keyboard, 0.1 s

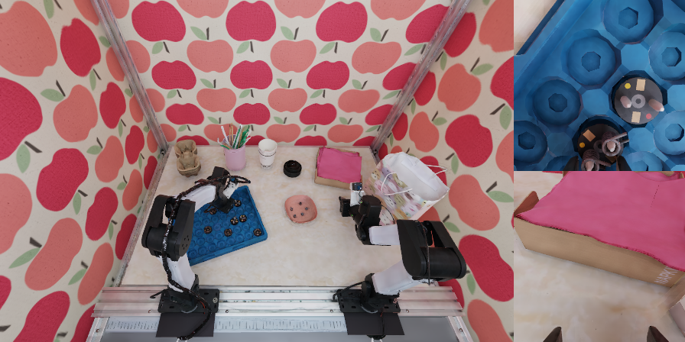R 396 811 508, 1 46 89, 100 -6 2, 54. L -128 846 485, 16 95 27, 86 0 -51, 25. Camera 875, 0 78 63, 100 0 0

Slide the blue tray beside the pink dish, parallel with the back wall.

R> a9 r2 k1 x8 L> r7 x1
